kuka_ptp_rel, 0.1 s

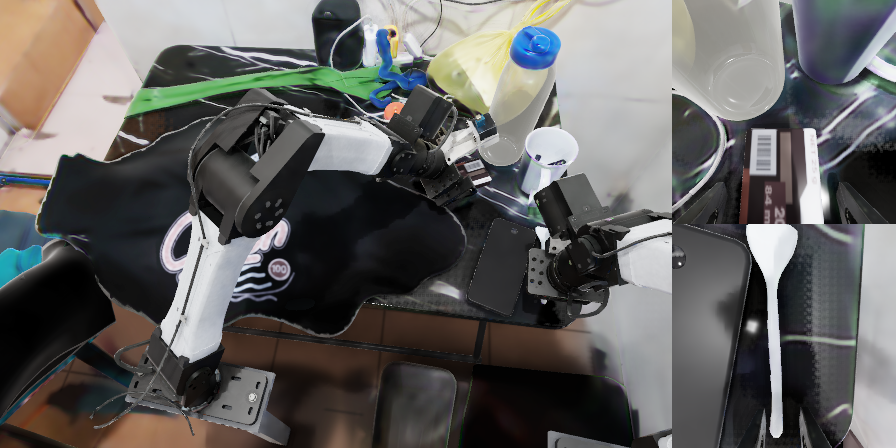R joints 27 89 42 -33 6 25, 251 -193 21, 21 -1 -98, 2 -100 2, 25. L joints -33 129 82 -2 17 23, 440 -42 26, 38 -59 -72, -87 -48 -7, 77. Camera -81 10 727, 47 18 -86, 21 -97 -9

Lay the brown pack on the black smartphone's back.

R: PTP_REL {A1 0.00, A2 0.41, A3 -0.01, A4 0.27, A5 -0.05, A6 0.01}
R: GRIP(24.2)
L: PTP_REL {A1 0.03, A2 0.24, A3 0.01, A4 0.30, A5 0.02, A6 0.02}
L: GRIP(77.4)
